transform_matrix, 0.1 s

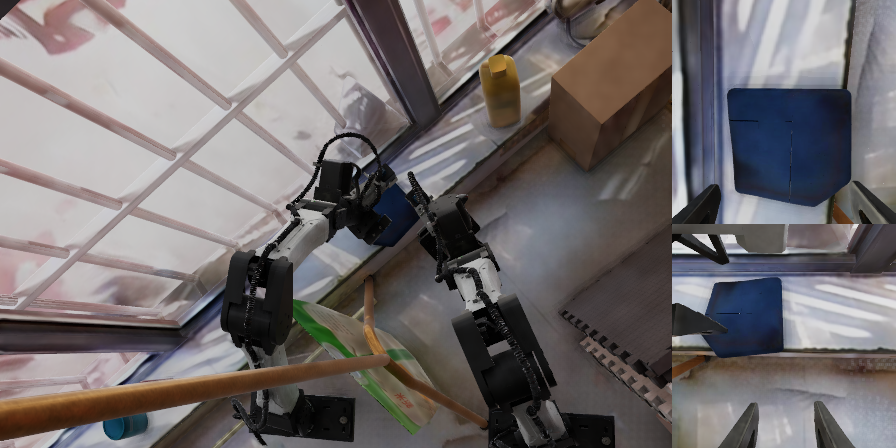R 384 -20 124, 45 42 -79, 68 -73 -1, 40. L 419 121 75, 23 -22 -95, -70 -71 -1, 90. Camera 154 -202 1429, 16 28 -95, 4 -96 -28
right matrix: 0.580 0.680 0.448 0.384 0.533 -0.733 0.424 -0.020 0.617 -0.007 -0.787 0.124; gripper: 0.040
left matrix: 0.670 -0.705 0.233 0.419 -0.669 -0.710 -0.220 0.121 0.321 -0.008 -0.947 0.075; gripper: 0.090

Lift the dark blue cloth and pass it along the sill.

right matrix: 0.565 0.683 0.463 0.386 0.528 -0.731 0.432 -0.018 0.634 0.000 -0.774 0.129
left matrix: 0.687 -0.698 0.201 0.413 -0.668 -0.716 -0.204 0.125 0.286 0.006 -0.958 0.059; gripper: 0.089
